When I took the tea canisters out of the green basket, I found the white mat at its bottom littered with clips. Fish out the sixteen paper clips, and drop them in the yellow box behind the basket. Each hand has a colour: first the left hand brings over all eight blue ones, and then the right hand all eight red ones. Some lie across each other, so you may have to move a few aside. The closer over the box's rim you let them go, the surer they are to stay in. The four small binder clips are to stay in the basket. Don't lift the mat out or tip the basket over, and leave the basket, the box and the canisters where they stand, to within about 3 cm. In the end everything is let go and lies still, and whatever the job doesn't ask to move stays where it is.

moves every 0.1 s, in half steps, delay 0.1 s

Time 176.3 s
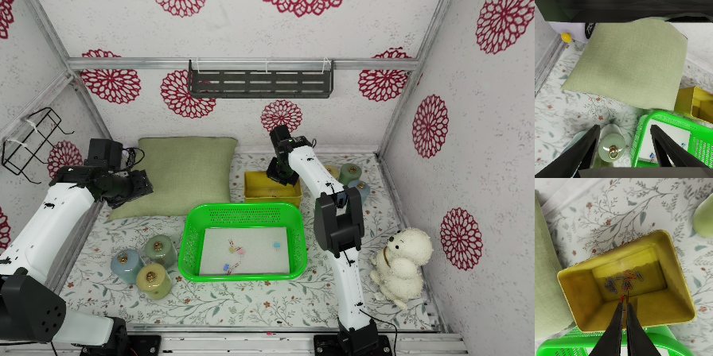C549 R509686408487593534592524469007 L406660375502584555591476533070

R491490522510498505512
R494492517508498504500
R496492517508498504500
R496492517508498504500
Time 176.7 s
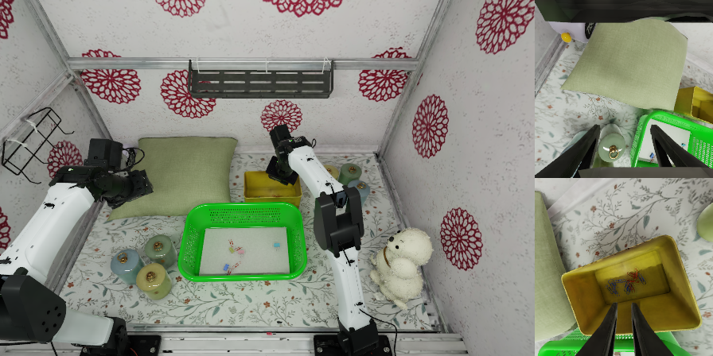C549 R508686409486592536592526470019 L406660375502584555591476533070

R497494514507500502500
R497496510
R498498505
hold
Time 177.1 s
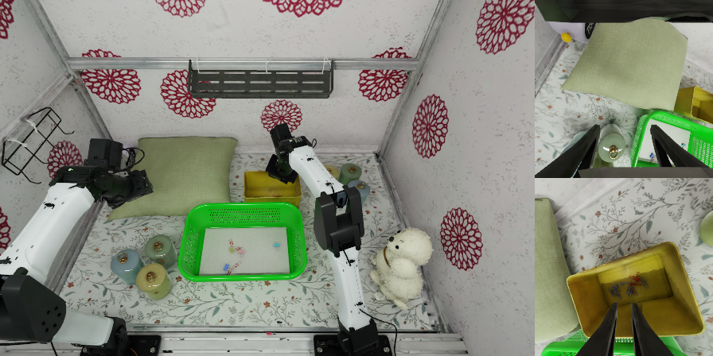C549 R508685411485591539592528471019 L406660375502584555591476533070

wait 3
R492488490499498498500
R485476482499494498500
R463450452500482494500
R438432421500470487500
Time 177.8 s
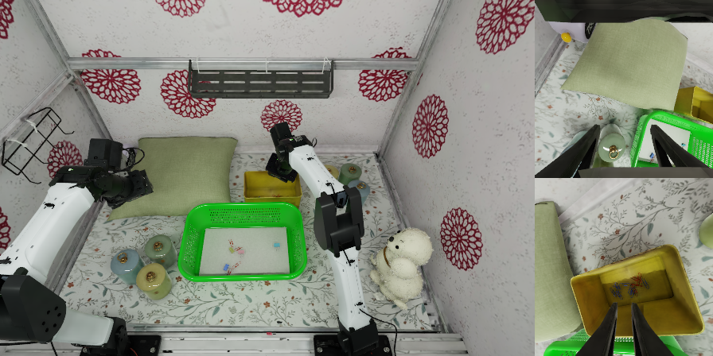C549 R507683411485591539592528472019 L406660375502584555591476534070

R412434385501456480500
R401426366507446478500
R405458365511442479500
R416504371510444475500
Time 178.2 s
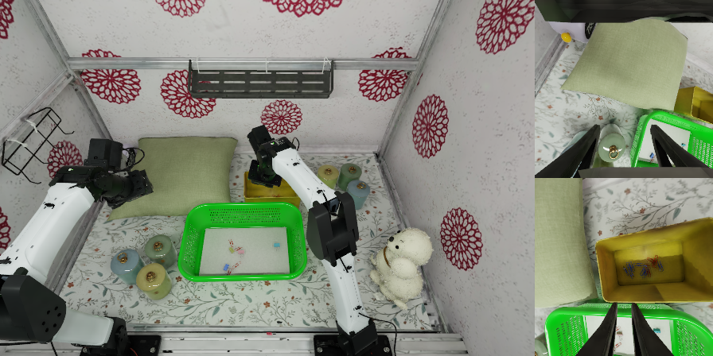C549 R489676393482591536598520498019 L406660375502584555591476534070

R425552385510446475500
R426576400512448476500
R433584406515452482500
R437576412519456489500
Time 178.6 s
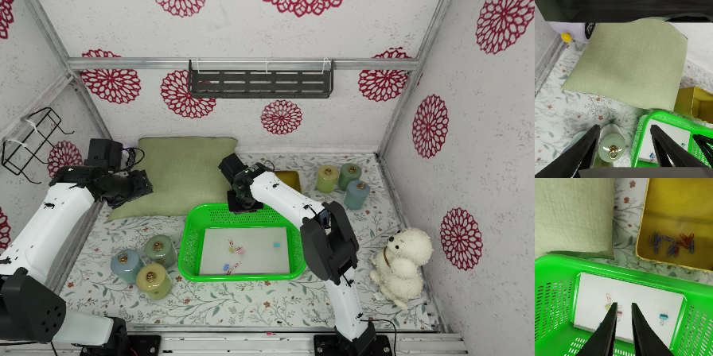C549 R476691373486594530596506527019 L406660375502584555591476534070

R449576438520470497500
R456584463518482502500
R469560490517492506500
R479544506513498506500
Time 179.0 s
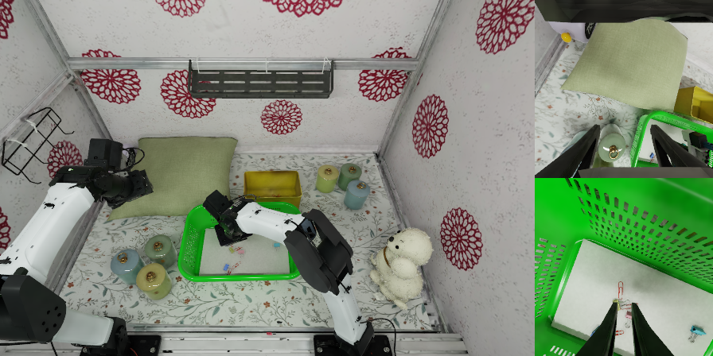C549 R469706362484593532591502542019 L406660375502584555591476534070

R491528510510502503500
R500520506
R508516499
R511514496
